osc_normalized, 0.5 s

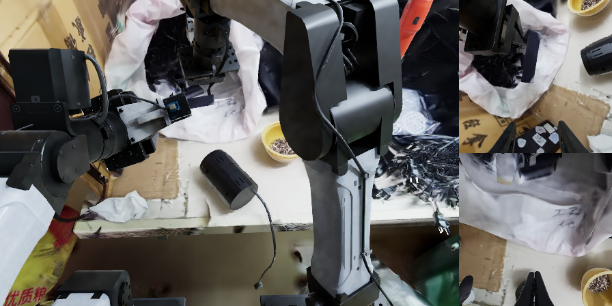R 409 31 157, 28 12 -95, 29 -96 -4, 3. L 263 123 201, 77 -27 -58, -64 -32 -70, 46. Camera -83 -4 552, 62 -2 -78, -2 -100 1

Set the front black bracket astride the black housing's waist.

[-0.050, 0.003, -0.033, -0.039, 0.175, 0.040, 1.00, 0.025, -0.051, -0.054, 0.077, -0.082, -0.141, 0.04]
